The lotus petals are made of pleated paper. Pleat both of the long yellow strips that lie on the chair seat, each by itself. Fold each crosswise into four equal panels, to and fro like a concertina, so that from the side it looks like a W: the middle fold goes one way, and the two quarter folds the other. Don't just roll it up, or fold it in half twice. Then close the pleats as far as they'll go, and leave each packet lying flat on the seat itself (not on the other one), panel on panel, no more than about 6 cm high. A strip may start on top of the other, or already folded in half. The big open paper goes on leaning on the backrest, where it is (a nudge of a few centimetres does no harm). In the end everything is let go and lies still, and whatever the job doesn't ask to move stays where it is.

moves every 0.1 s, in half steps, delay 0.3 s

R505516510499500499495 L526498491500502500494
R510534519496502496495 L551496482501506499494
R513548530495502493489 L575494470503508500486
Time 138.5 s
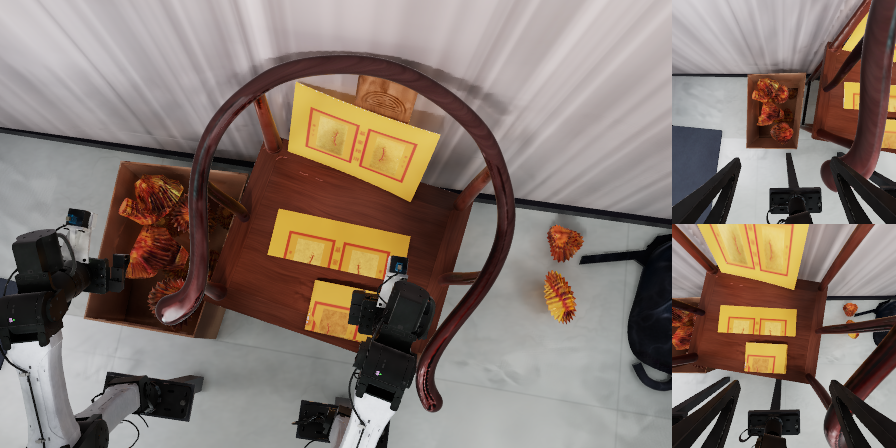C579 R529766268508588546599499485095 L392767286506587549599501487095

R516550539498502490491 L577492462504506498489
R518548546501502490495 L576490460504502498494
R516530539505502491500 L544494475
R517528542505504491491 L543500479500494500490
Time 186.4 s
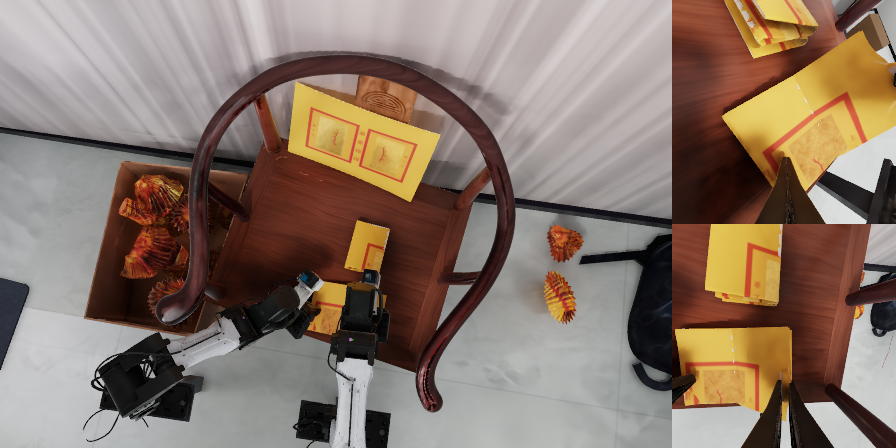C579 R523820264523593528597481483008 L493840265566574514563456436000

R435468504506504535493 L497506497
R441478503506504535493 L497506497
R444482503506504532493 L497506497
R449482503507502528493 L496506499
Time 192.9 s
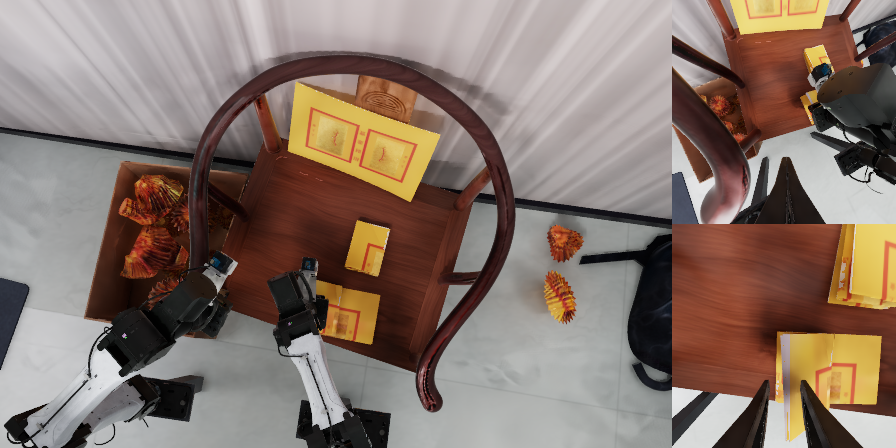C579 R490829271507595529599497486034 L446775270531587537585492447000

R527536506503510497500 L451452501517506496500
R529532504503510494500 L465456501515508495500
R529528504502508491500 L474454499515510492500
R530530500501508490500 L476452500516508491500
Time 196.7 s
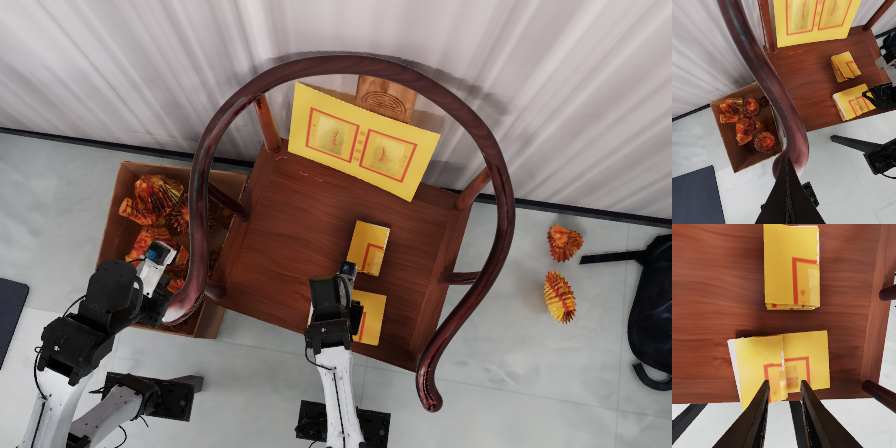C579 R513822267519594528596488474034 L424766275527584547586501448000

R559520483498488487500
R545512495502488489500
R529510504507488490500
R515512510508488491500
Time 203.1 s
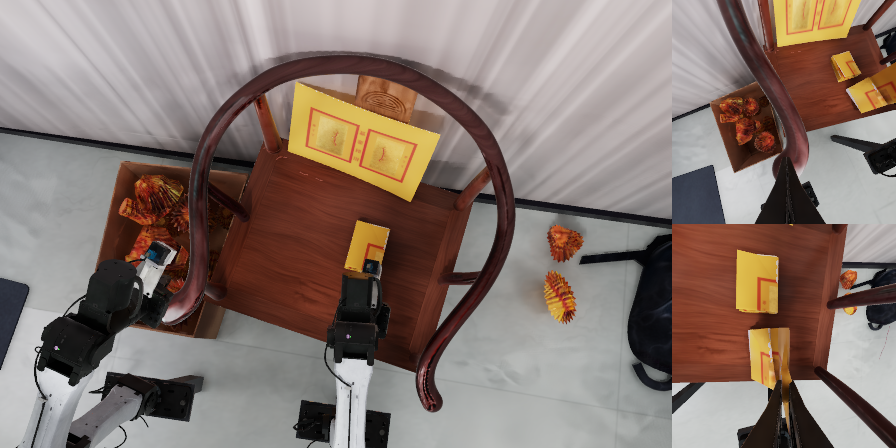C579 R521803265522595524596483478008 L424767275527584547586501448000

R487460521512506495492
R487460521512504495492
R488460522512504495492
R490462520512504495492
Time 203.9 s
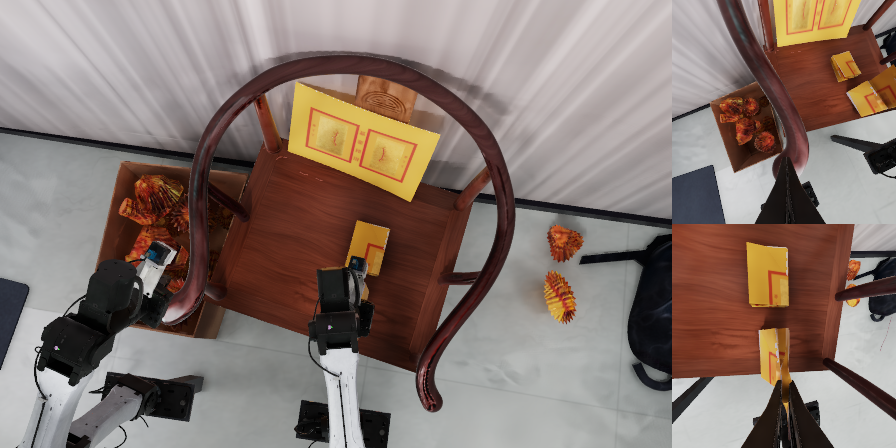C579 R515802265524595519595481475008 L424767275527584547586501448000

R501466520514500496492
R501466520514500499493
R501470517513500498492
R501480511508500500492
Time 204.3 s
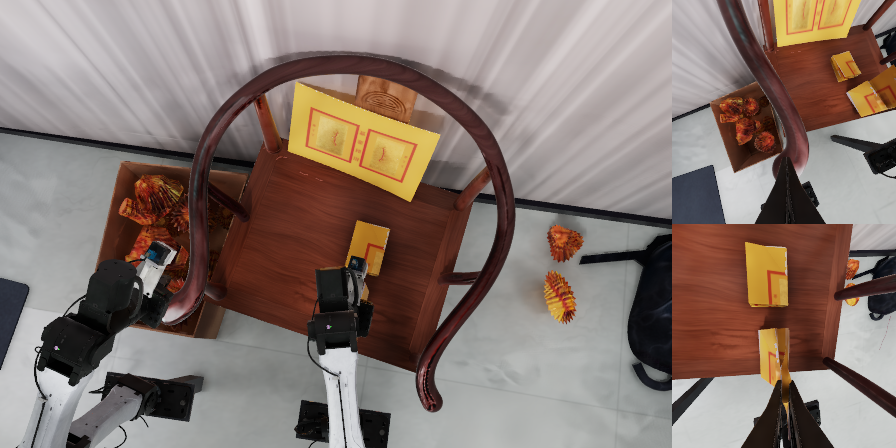C579 R515801265525595520595480474008 L424767275527584547586501448000

R500488506
R500492503
R499494501
R499496501
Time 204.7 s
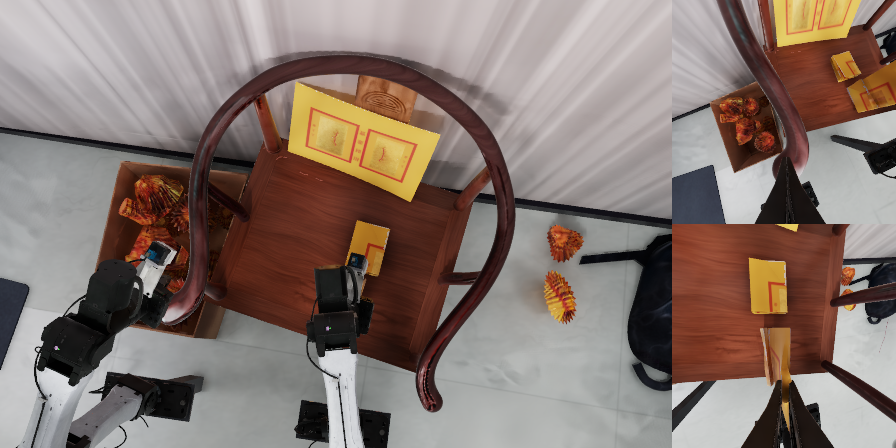C579 R515798267526594523594481473008 L424767275527584547586501448000

R499496501
hold
hold
hold
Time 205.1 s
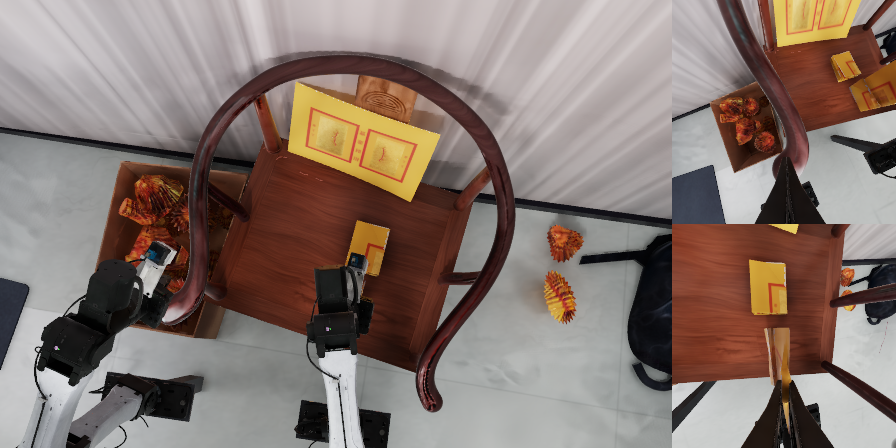C579 R515798267526594524594481473008 L424767275527584547586501448000

hold
hold
hold
hold
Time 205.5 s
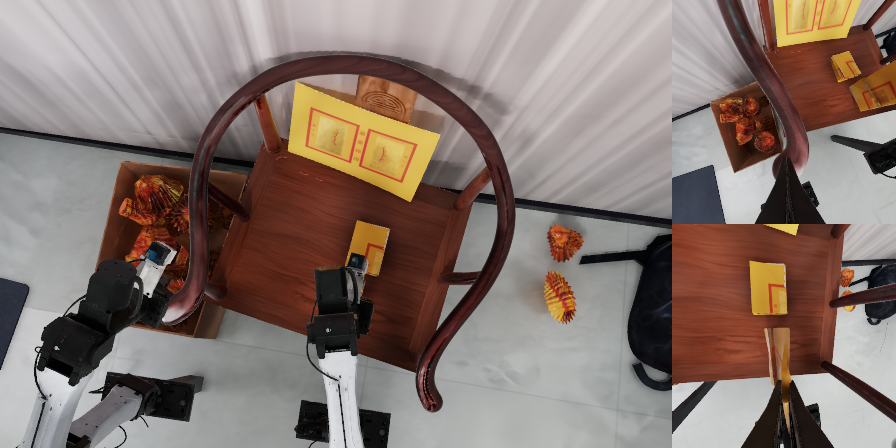C579 R515798267526594524594481473008 L424767275527584547586501448000

hold
hold
hold
hold
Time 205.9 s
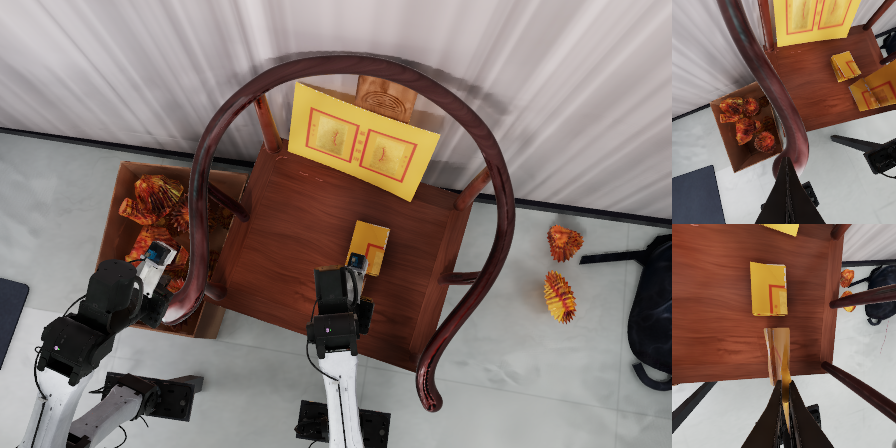C579 R515798268526593525595481473008 L424767275527584547586501448000

hold
hold
hold
hold
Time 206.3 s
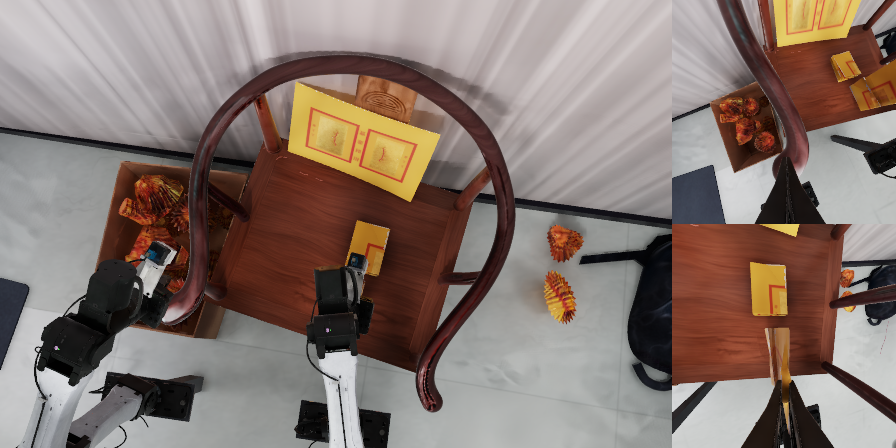C579 R515798268526593525595481473008 L424767275527584547586501448000

hold
hold
hold
hold
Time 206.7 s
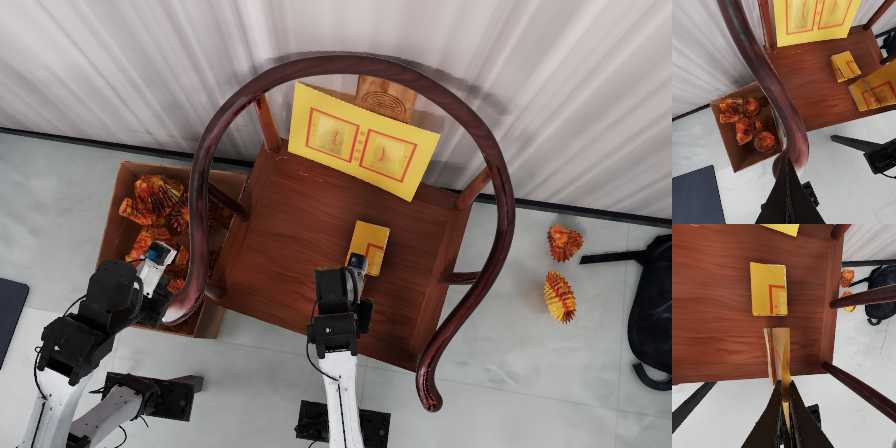C579 R515798268526593525595481473008 L424767275527584547586501448000

hold
hold
hold
hold
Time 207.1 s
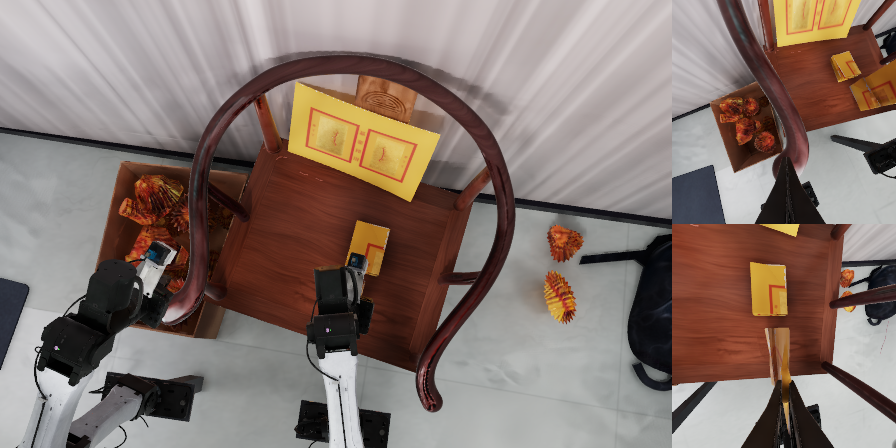C579 R515798268526593525595481473008 L424767275527584547586501448000

hold
hold
hold
hold
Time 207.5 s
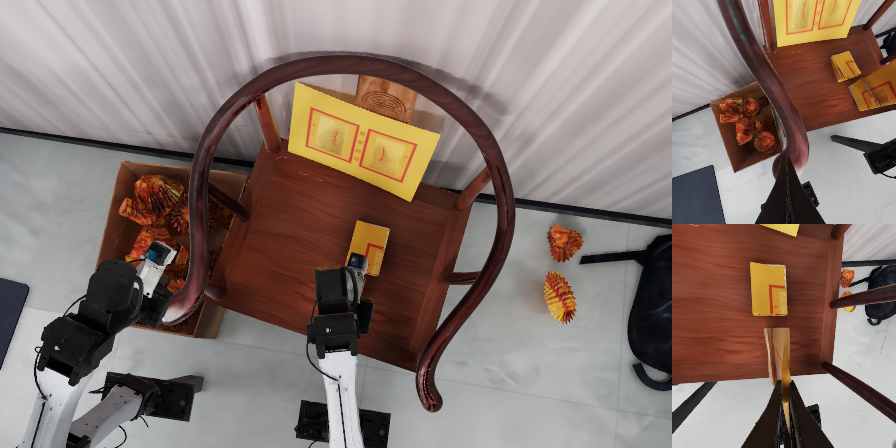C579 R515798268526593525595481473008 L424767275527584547586501448000

hold
hold
hold
hold
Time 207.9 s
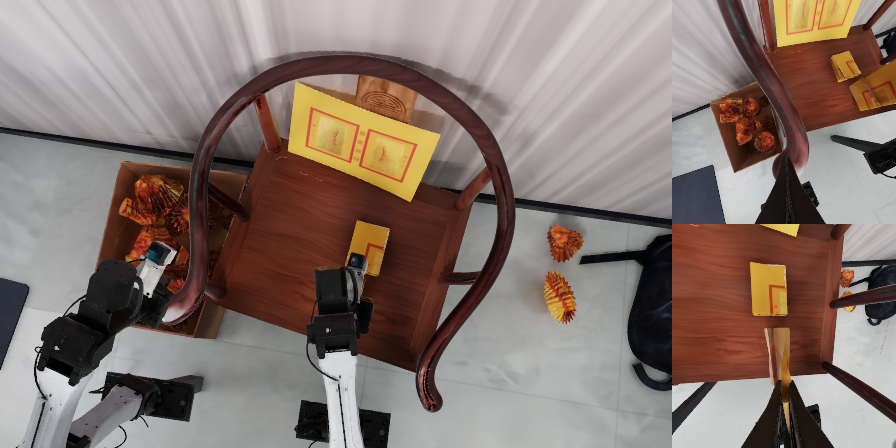C579 R515798268526593525595481473008 L424767275527584547586501448000

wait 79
R474506509500500492492
R446514516496500483492
R426520523495502485492
R432524525497508489492
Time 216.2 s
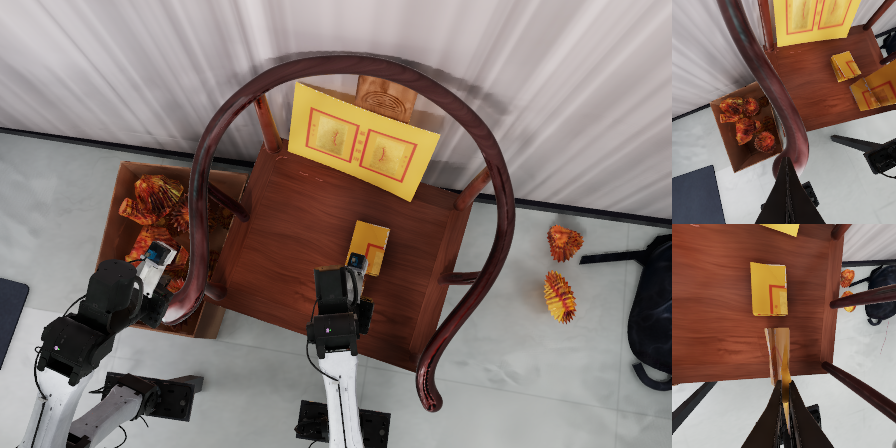C579 R514798268525593525595481474008 L424767275527584547586501448000

R444518520500512494492
R443512522503512500492
R436512523504512504492
R439512523503510505492
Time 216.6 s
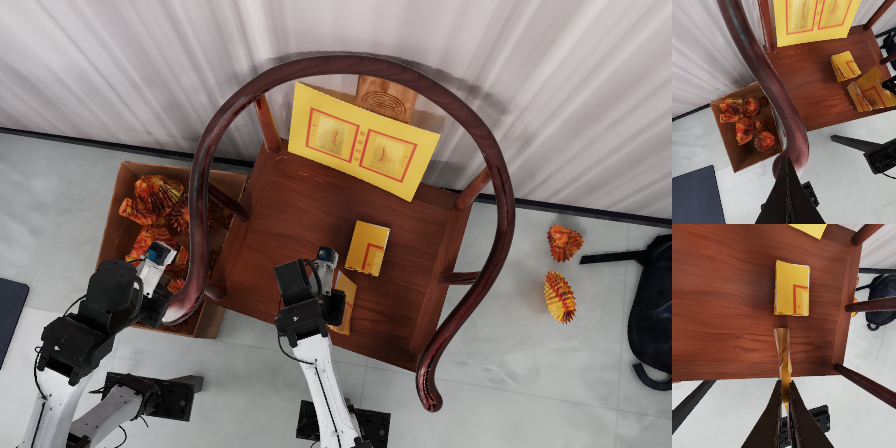C579 R499801271528593525595477479008 L424767275527584547586501448000

R432514525504510514492
R427512528507508522492
R428510527509506526492
R431510524507506528492
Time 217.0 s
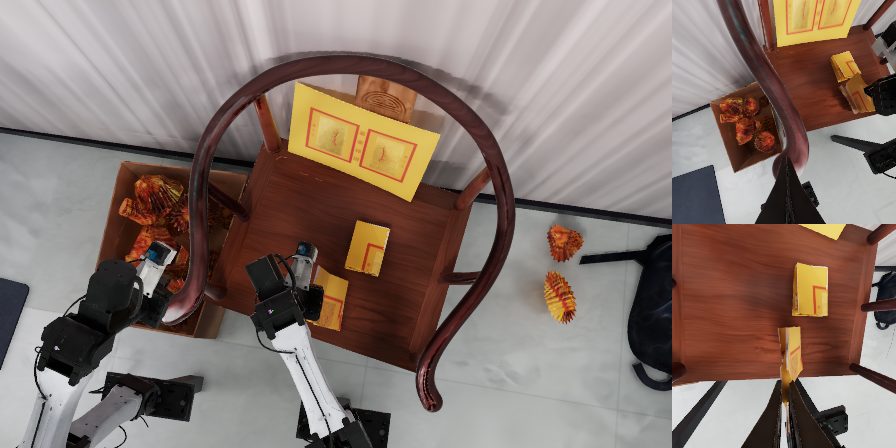C579 R488802274525593526595481476008 L424767275527584547586501448000

R438508525506504527492
R443508524504504525492
R450508523504502522492
R461508519504502517492
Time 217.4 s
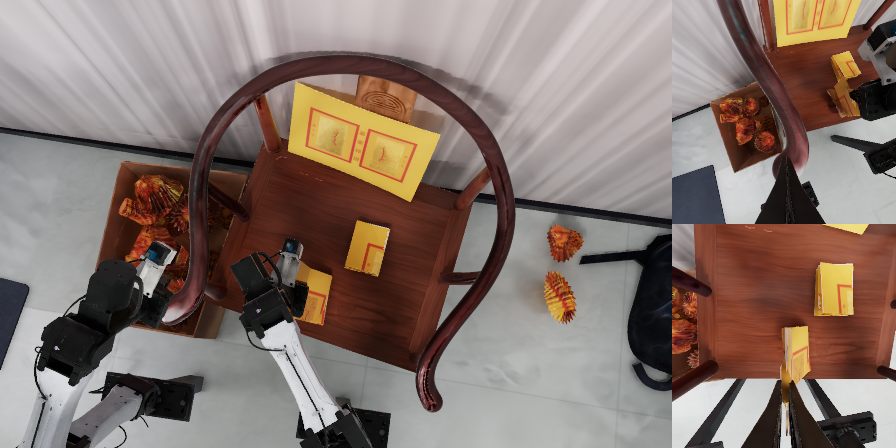C579 R479803277513595530596495474008 L424767275527584547586501448000

R467510516504502514492
R471512514504502514492
R474516514502502513492
R477520511502502513492
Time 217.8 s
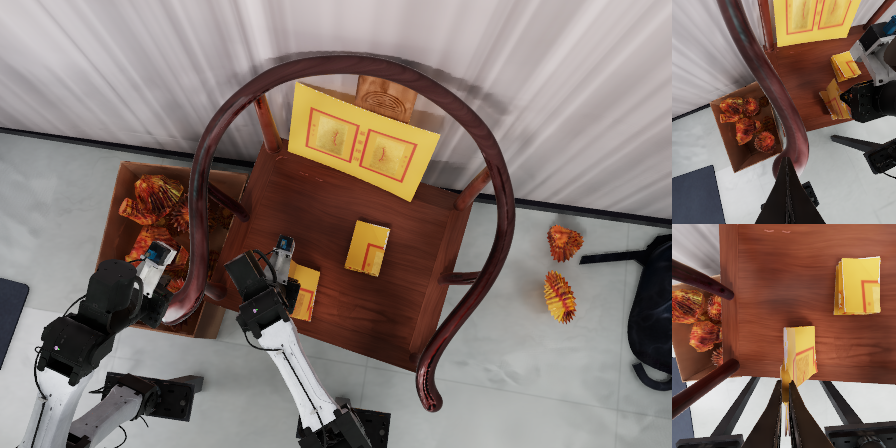C579 R473803279504595532596505473008 L424767275527584547586501448000

R478522507499500513492
R479524505499500513492
R485520505500500508492
R492516503
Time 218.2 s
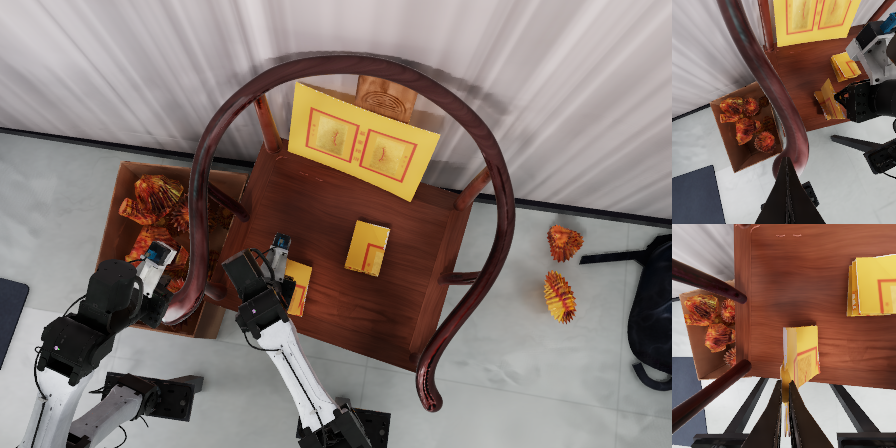C579 R470803280498594534595512473008 L424767275527584547586501448000

R496514502
R497512500
R499512499
R499512499
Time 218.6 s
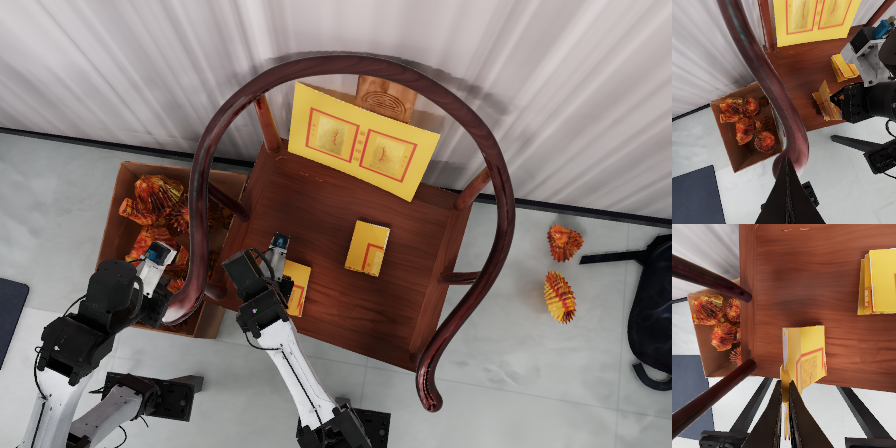C579 R468804281494594535595516473008 L424767275527584547586501448000

R500510500
R500506500
R500504500
hold
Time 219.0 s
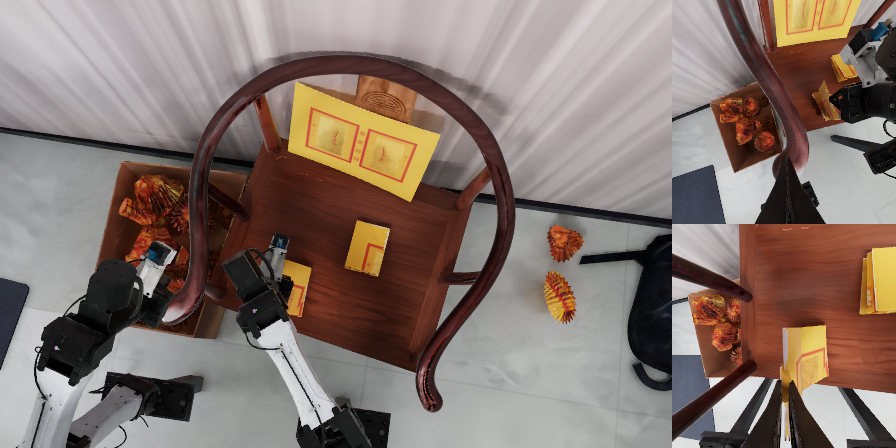C579 R468805281494594535595516473008 L424767275527584547586501448000

hold
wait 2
R496514502502500510492
R490526502505500521492
R493538502508500534492
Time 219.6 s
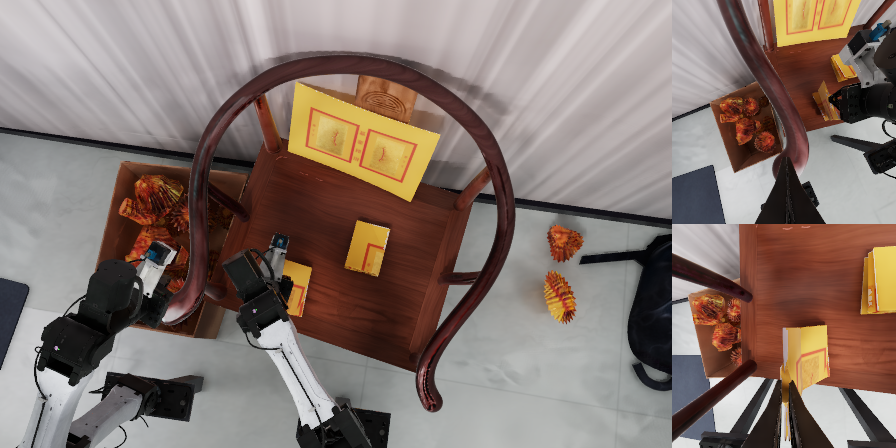C579 R467805281494594535595516473008 L424767275527584547586501448000

R492528509515500543492
R497516519521502548492
R496510523523500550492
R514508518522500547492
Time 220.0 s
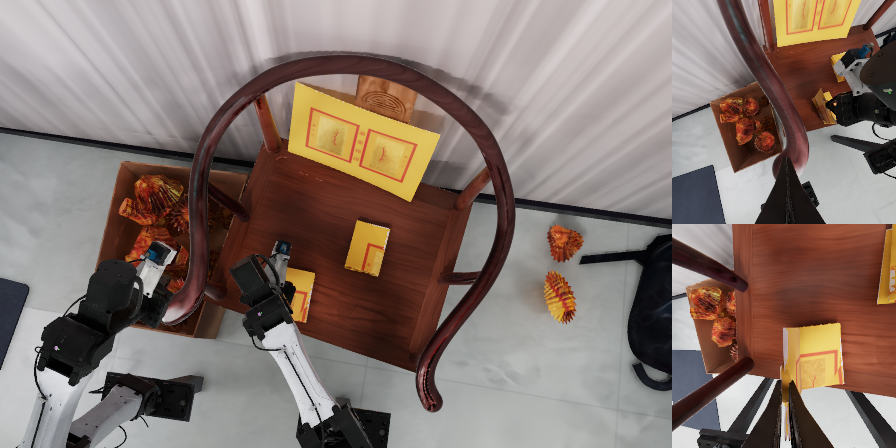C579 R468815278485593533593524472008 L424767275527584547586501448000

R536514511519498541492
R554508503519496536492
R557500500522492530492
R540498501517490520492
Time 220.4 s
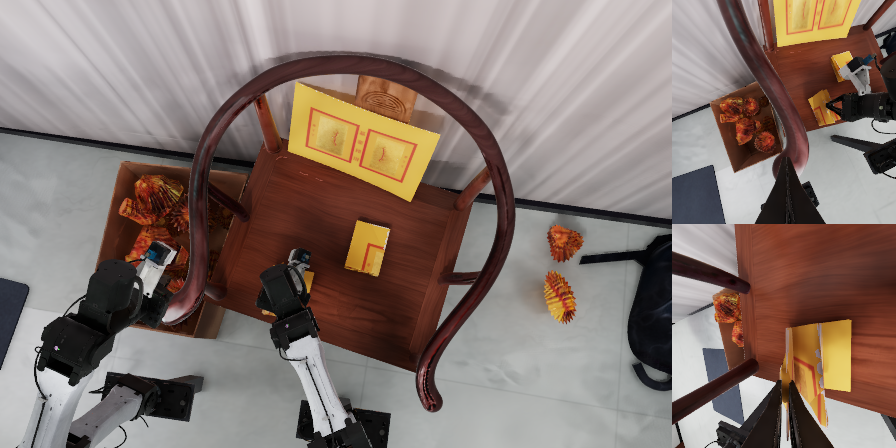C579 R473821277468586539584545470008 L424767275527584547586501448000

R531502501516488509492
R529502504514486502492
R528508501511488499492
R527512503509492492492
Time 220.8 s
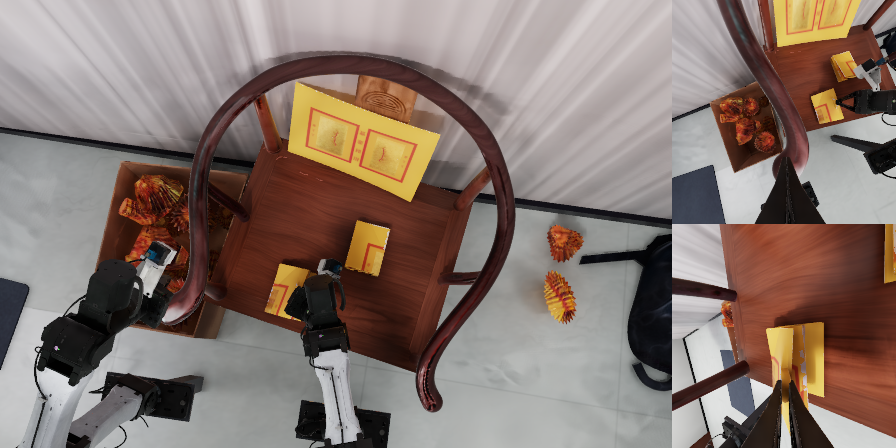C579 R482825275460581542578555469008 L424767275527584547586501448000

R517516505508492488492
R514518505505494486492
R517520505503496484492
R515520508502496483492
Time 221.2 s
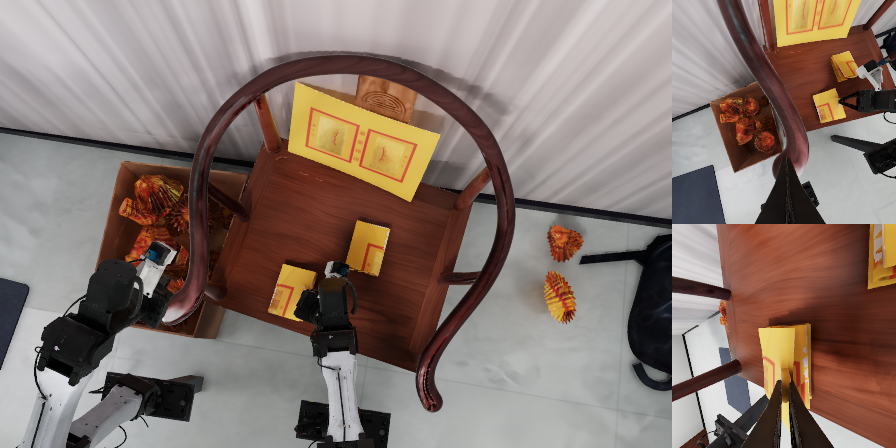C579 R486828274460581542580554473008 L424767275527584547586501448000

R512520508500498482492
R506520508500498482492
R503518508500498482492
R503514511500498482492
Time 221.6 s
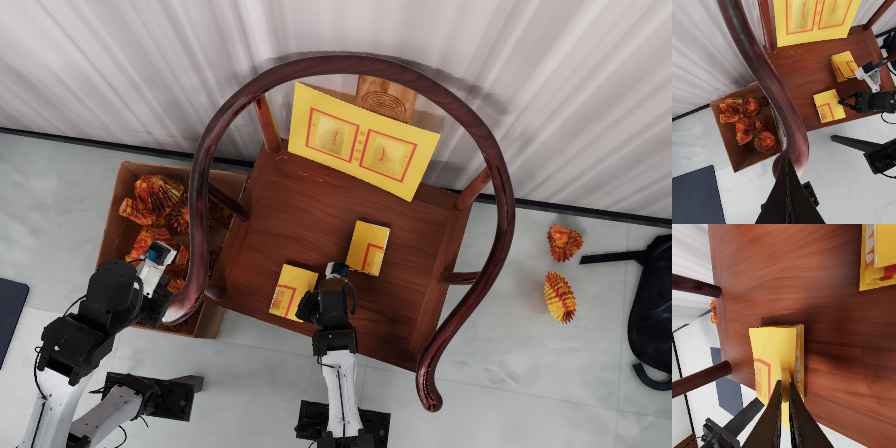C579 R488832273465584541583548472008 L424767275527584547586501448000

R506508511502498486492
R506504511504500490492
R506500511503500494492
R505500510503500494492
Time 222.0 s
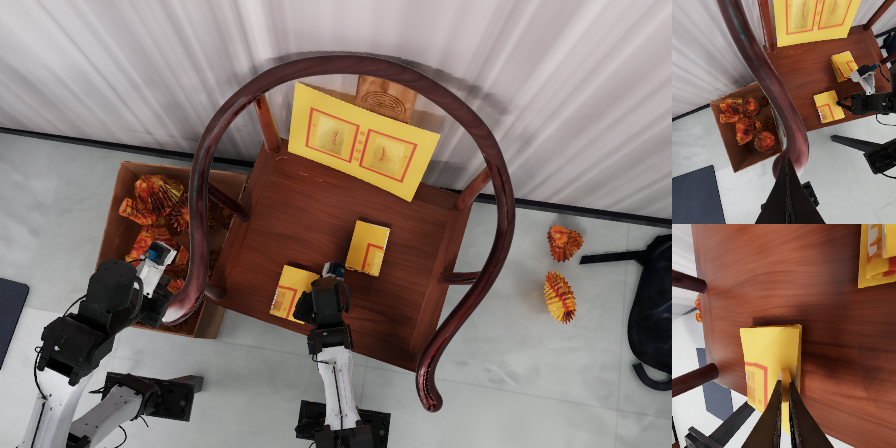C579 R488834273471587539587542473008 L424767275527584547586501448000

R505500510
R505500510
R505500510
R503498508
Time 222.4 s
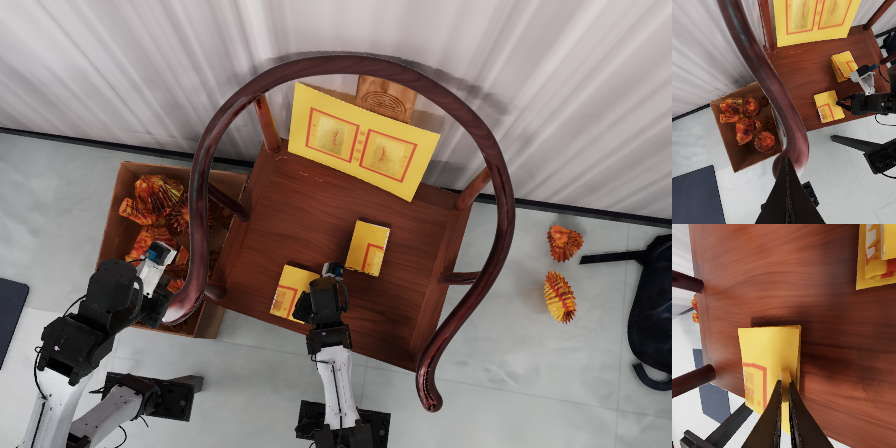C579 R488834273471587539587541473008 L424767275527584547586501448000

R502498507
R502496507
R500496506
R500496506
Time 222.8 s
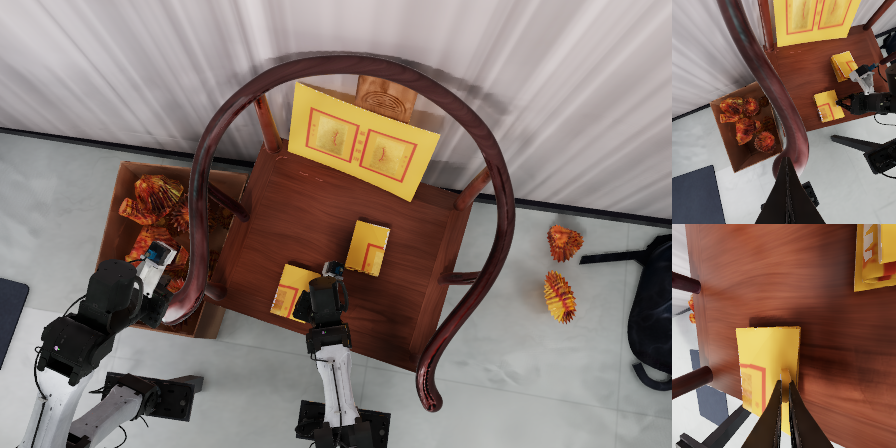C579 R488835274473588539588539473008 L424767275527584547586501448000

R500498503
R500498503
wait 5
R499498501500500500515
R499498501500500500515
R500498500500500500511
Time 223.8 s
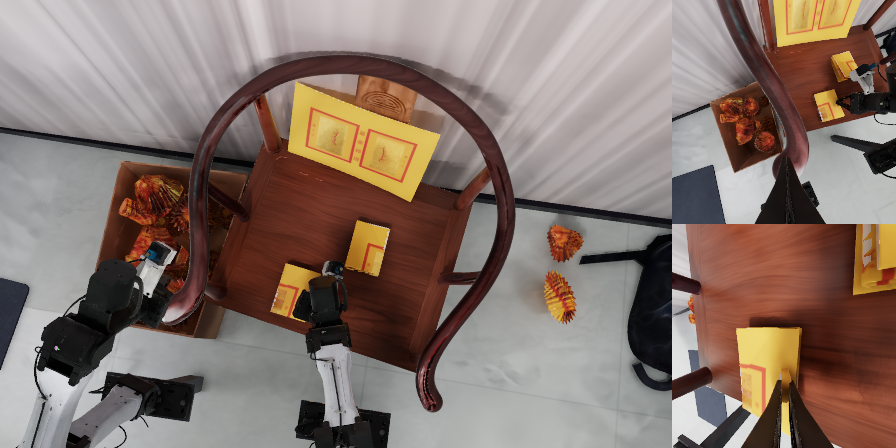C579 R489835274473588540588539473008 L424767275527584547586501448000

R497498497
R496498496
R496498496
R498474496499498499506
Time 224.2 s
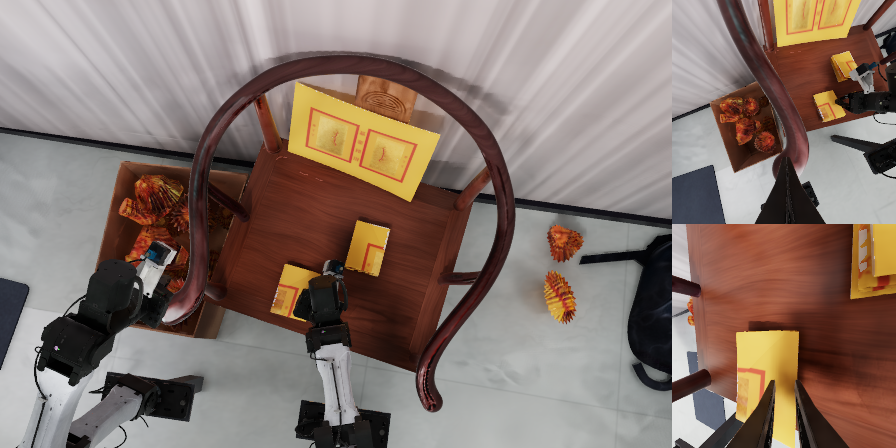C579 R489835275474588541588538473022 L424767275527584547586501448000

R503452494498498493506
R514418491499498486514
R526398483499498477511
R551400470494498473515
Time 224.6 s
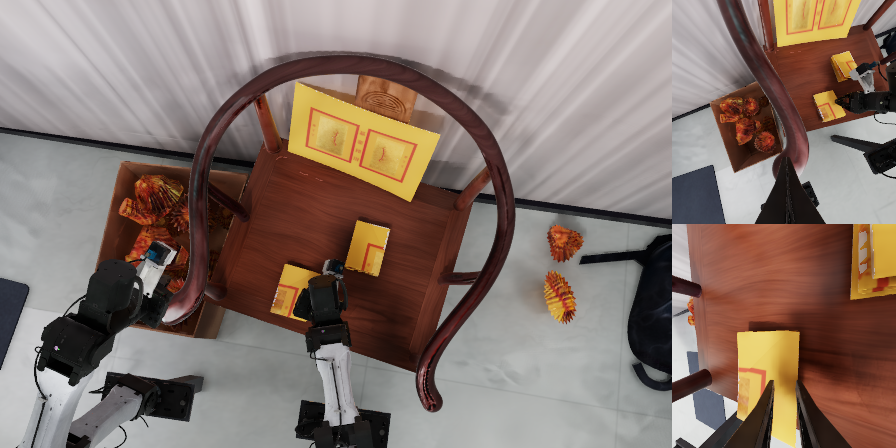C579 R489832276474588541589538474027 L424767275527584547586501448000

R570414458490500469510
R589432448485500468515
R602440443484500467511
R605442446485498468516
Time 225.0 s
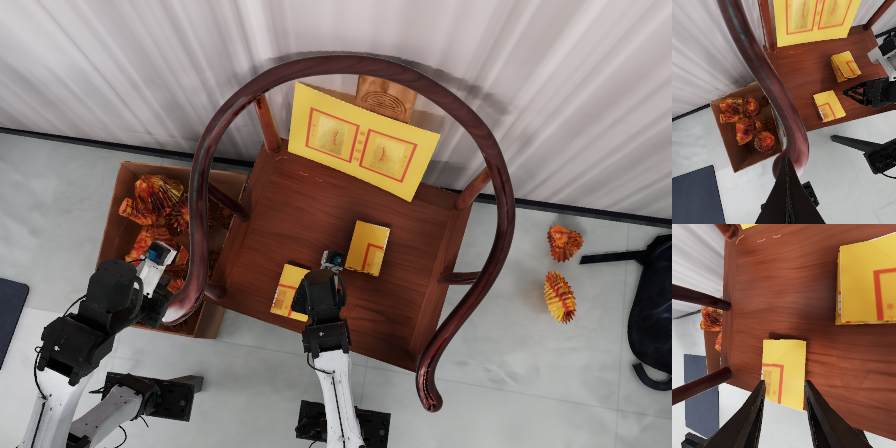C579 R492812278482587546592531478047 L424767275527584547586501448000

R602440446487496470510
R599440446487496470508
R596438449490494469500
R585444453490494472500
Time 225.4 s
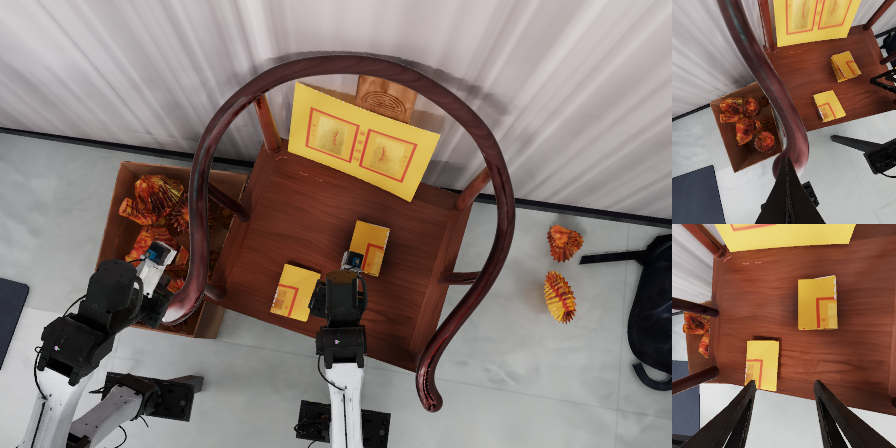C579 R508800275495589545595517475067 L424767275527584547586501448000

R575450455490494475500
R545474462489494485500
R521492468490494491500
R504508474490496496500
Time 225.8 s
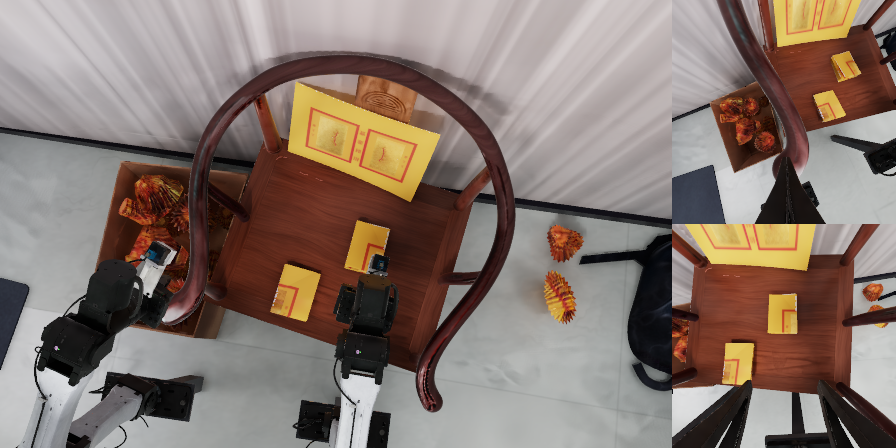C579 R523789271508589545597504475070 L424767275527584547586501448000

R502508480493498499500
R503506484
R502506486
R502504486
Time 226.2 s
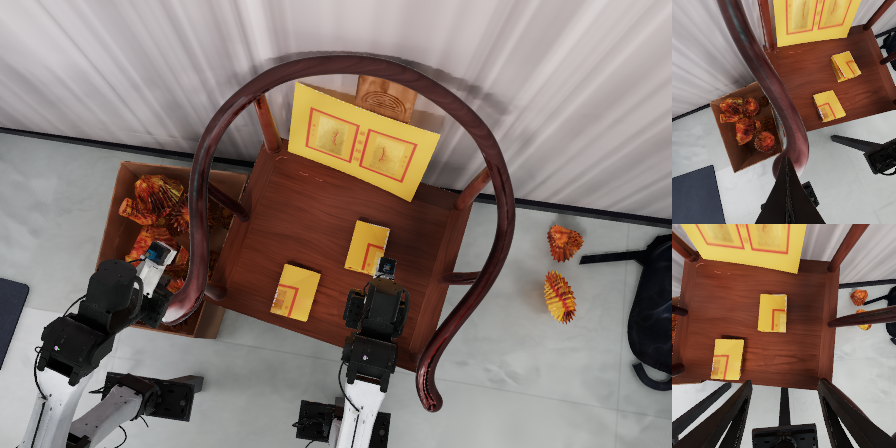C579 R525787269510590543598500478070 L424767275527584547586501448000

R501504490
R501504493
R500506497
R500506497
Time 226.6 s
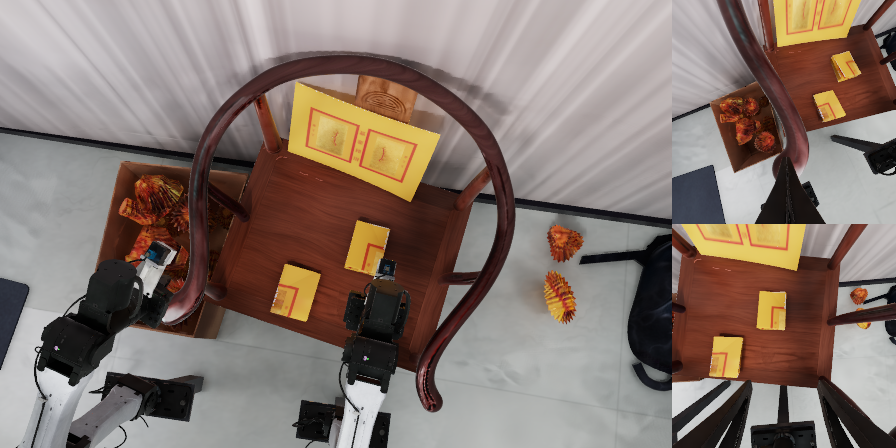C579 R525787268510590542598499478070 L424767275527584547586501448000

R499506499
R500504500
hold
hold
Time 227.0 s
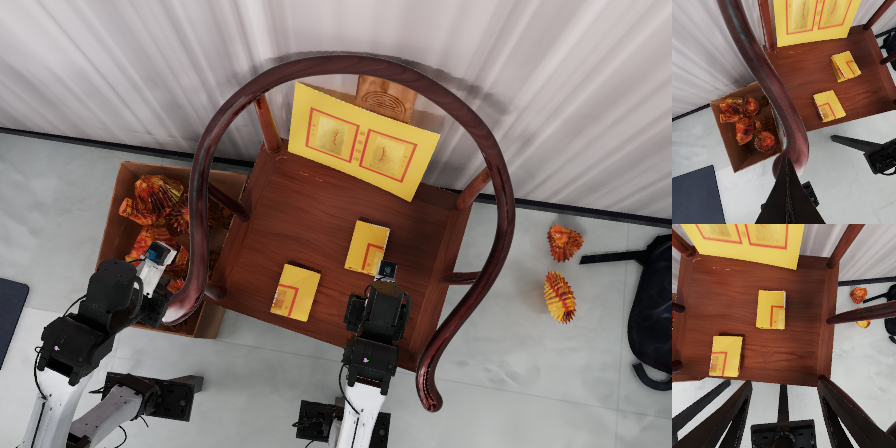C579 R525788267510590542598499478070 L424767275527584547586501448000

hold
hold
hold
hold
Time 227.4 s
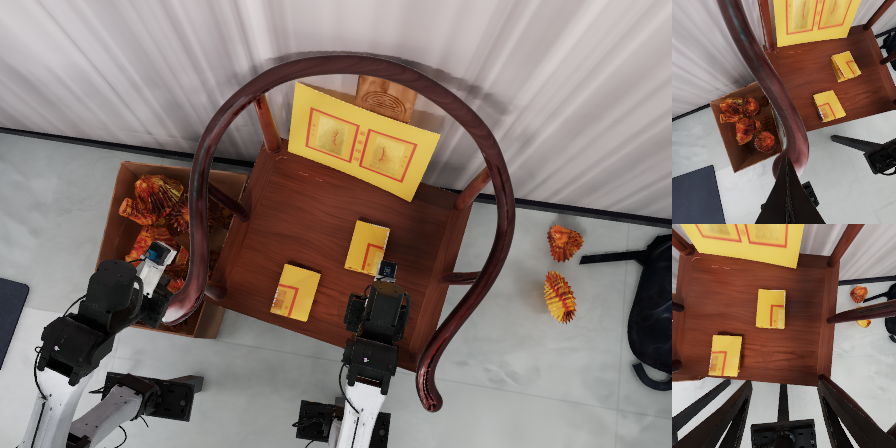C579 R525788267510590541598499478070 L424767275527584547586501448000

hold
hold
hold
hold
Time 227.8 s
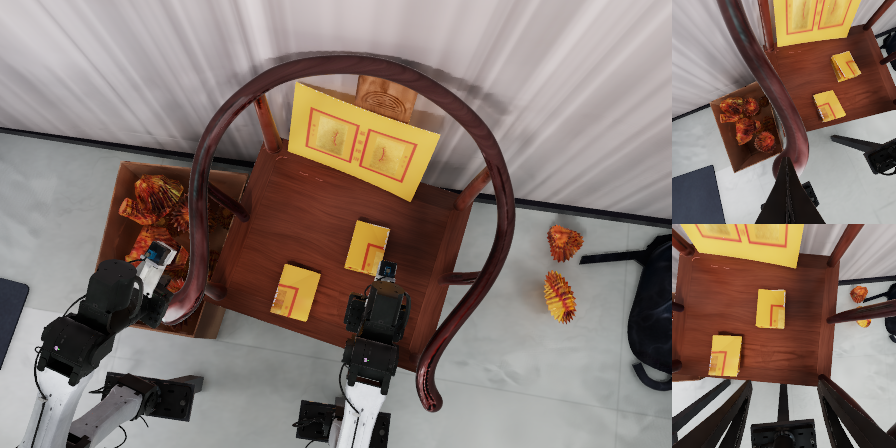C579 R525788267510590541598499478070 L424767275527584547586501448000

hold
hold
hold
hold
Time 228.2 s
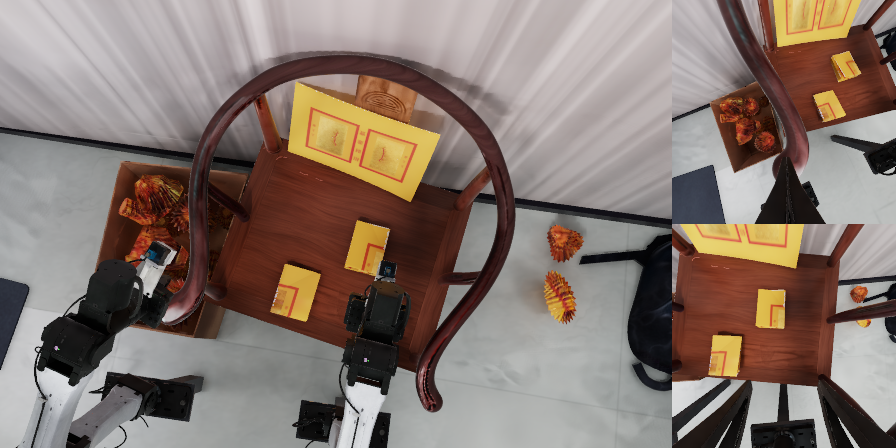C579 R525788267510590541598499478070 L424767275527584547586501448000

done
